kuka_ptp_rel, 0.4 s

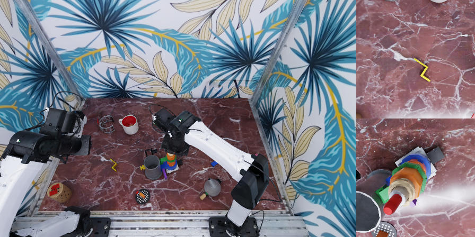R joints 47 98 98 -79 5 62, 248 -59 211, 17 9 -98, -26 -96 -13, 27. L joints -13 62 81 -79 -7 -12, 232 268 288, 50 -1 -87, 0 -100 0, 23. Camera -109 -65 883, 62 -1 -78, 0 -100 1

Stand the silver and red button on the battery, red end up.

R: PTP_REL {A1 3.31, A2 -7.23, A3 -9.76, A4 8.69, A5 5.59, A6 -16.19}
R: GRIP(28.5)
L: GRIP(23.5)
